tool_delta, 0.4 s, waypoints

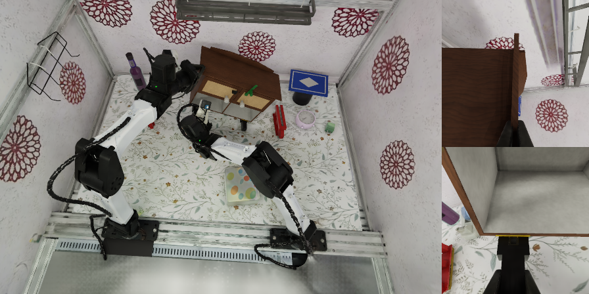R -95 828 572, -17 41 90, 91 41 -2, 20. L -60 623 632, 59 26 76, 40 -92 -1, 6. Camera 935, 1 89 46, 100 -1 0

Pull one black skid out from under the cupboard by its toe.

R481500457500496498496 L500501500500500500494
